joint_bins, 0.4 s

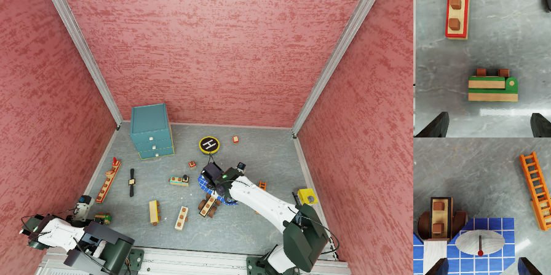R joints 46 91 70 -63 28 74, 265 -146 135, 40 -27 -88, -50 -87 4, 69. L joints 77 57 32 -58 29 76, 114 432 77, 49 -1 -87, -2 -100 -1, 81. Camera -78 -48 896, 63 3 -77, 6 -100 1

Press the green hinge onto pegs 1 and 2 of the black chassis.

128 129 130 127 128 130 187 128 127 128 128 128 128 222
